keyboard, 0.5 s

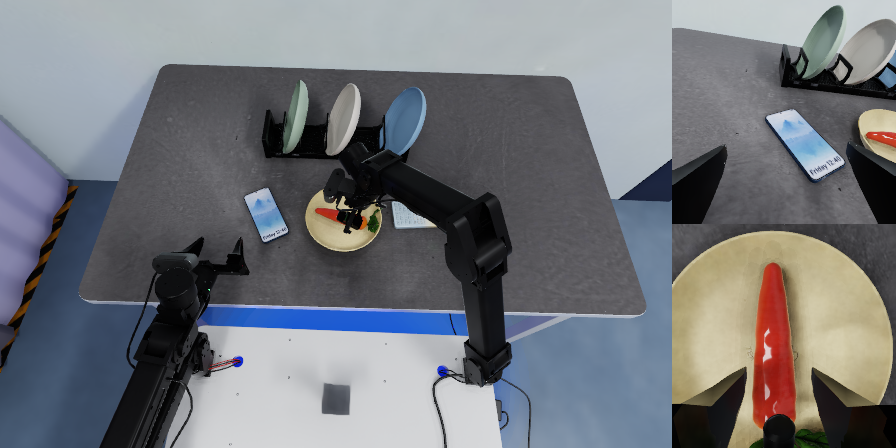R 43 834 462, -25 96 11, 36 -1 93, 50. L -247 754 342, 18 28 94, 97 -21 -12, 92. Camera 882, 1 89 46, 100 -1 0

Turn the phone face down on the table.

R> d40 r44 w14 i4 e11 j4 L> d35 f28 w27 k15 q9 j2
